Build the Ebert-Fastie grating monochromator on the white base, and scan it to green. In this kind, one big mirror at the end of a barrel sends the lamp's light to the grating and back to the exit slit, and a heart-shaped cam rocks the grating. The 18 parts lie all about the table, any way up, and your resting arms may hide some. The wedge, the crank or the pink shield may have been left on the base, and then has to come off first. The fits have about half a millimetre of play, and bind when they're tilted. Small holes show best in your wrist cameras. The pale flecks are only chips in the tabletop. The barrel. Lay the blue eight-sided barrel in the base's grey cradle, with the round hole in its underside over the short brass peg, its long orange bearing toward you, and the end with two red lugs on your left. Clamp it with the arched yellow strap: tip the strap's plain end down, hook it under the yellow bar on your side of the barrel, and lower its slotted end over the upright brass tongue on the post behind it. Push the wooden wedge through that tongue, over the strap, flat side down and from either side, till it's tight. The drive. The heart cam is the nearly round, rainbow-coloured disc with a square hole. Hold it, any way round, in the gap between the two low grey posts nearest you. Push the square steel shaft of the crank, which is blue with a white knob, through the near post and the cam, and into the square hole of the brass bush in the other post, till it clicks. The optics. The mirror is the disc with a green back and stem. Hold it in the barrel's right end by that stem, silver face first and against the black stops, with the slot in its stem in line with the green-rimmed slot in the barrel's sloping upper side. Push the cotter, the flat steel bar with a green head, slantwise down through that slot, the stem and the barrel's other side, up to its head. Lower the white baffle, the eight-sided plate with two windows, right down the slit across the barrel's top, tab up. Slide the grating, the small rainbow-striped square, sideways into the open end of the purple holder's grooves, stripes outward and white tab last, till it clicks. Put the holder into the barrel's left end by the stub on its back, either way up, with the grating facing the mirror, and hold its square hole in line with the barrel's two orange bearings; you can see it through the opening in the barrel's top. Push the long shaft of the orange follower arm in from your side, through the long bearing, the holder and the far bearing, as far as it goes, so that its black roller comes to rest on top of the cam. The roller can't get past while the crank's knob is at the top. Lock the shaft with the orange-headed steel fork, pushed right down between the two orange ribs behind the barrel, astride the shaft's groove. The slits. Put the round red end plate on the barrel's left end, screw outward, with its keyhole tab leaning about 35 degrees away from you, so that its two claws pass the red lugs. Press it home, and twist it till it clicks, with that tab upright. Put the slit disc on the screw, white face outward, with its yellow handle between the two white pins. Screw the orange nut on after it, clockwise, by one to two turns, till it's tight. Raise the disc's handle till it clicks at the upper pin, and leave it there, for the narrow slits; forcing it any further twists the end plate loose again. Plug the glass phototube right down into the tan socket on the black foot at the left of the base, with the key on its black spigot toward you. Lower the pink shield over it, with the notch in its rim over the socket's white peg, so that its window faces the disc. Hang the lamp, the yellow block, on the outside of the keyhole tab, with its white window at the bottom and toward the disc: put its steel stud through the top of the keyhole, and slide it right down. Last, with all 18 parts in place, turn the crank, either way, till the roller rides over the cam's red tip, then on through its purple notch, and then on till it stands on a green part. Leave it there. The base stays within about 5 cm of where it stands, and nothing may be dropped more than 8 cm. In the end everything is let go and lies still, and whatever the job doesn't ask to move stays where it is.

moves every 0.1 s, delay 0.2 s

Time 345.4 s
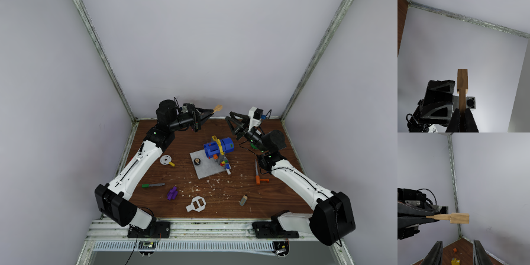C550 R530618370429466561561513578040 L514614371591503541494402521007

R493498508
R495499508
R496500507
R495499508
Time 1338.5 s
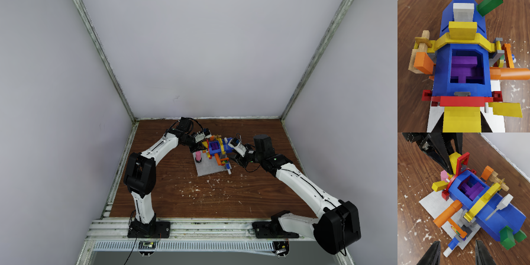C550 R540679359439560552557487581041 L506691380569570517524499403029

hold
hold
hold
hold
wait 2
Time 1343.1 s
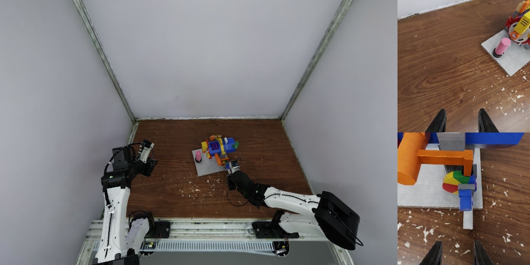C550 R541711346482565574597501523037 L443670345528568568592500462038

R509507501500502497500 L488503495501490500500
R509507500500502496500 L488502496502490500500
R509508500500502496500 L490500497502492500500
R508506501500502497500 L491498500502493501500
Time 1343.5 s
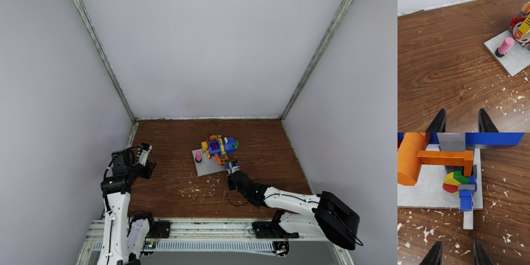C550 R541711346481565574597501523037 L442671343525568569594499467038

R508506501500502497500 L492496502502494501500
R507505501500502497500 L493497502501495501500
R507505501500502497500 L493497502501496501500
R507505501500502497500 L493497502502496501500
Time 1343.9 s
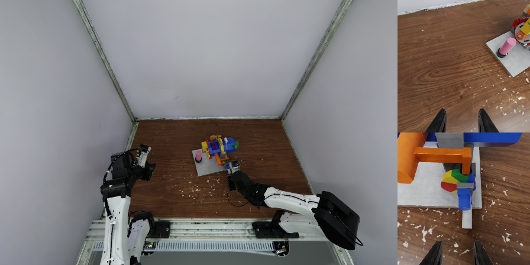C550 R542712346482565574597501523037 L442671342523567570595499470038

R507505501500502497500 L493497502502496501500
R507505501500502497500 L494497502502496501500
R506504501500502497500 L495497502502497501500
R505503500 L495497502501497501500
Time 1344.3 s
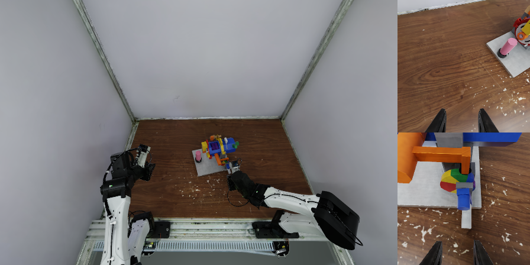C550 R542712346483565574597500523037 L441671342523567571596499470038

R503501500 L495497502502497501500
R502501500 L495497502502497501500
L495497502501497501500
L495497502502497501500
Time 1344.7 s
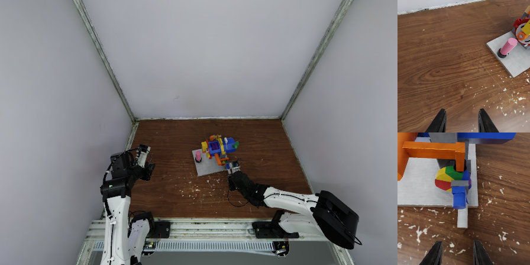C550 R543713346485565574598499521037 L441671342523567571596499470038

L495497502502497501500
L495497502502497501500
L495497502501497501500
L495497502502497501500
L495497502501497501500
R500504504 L495497502502497501500
R499508508 L495497502502497501500
R498510512 L496497502501497501500
R495508514 L496497502501497501500
R492505514501498503500 L496497502502497501500
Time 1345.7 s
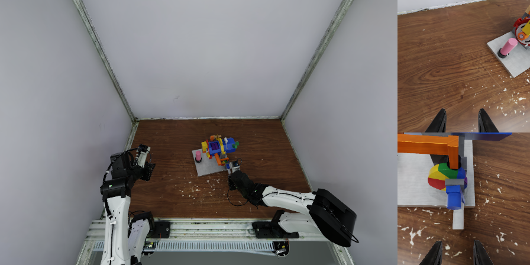C550 R544715347488566574598496520037 L441671342522567571596499471038

R489503512502497504500 L495497502502497502500
R488501510502497505500 L495497502502497502500
R488498507502497505500 L495497502502497502500
R489498506501497504500 L496497502502497501500
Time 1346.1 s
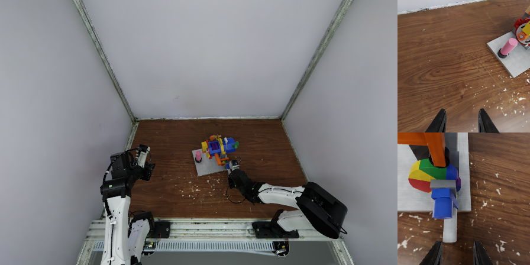C550 R545719351490567574598495518037 L441671342522567571596499471038

R490500507501497504500 L496497502502497501500
R491502508500497503500 L496497502
R490501508500498503500 L496497503
R489498506501497504500 L497497503
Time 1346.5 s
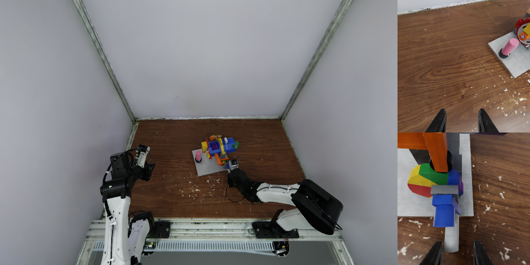C550 R544721353489566574598495519037 L441671341521567571596499472038

R489494505501497504500 L497497503
R489492505502497505500 L497497503
R490493504501498504500 L497498503
R490493503501498504500 L497497503
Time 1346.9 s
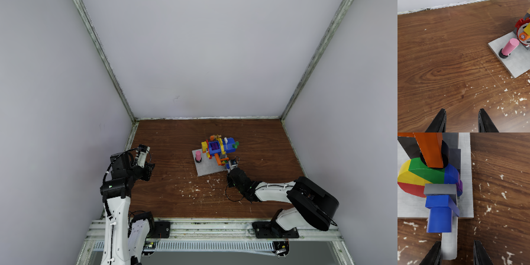C550 R544722354489567574598495519037 L441671341521567571596499472038

R490494503501498504500 L497497503
R490494503501498504500 L497497503
R490494503501498504500 L497497503
R491494502500498503500 L497497503
R491495502500498503500 L498497503
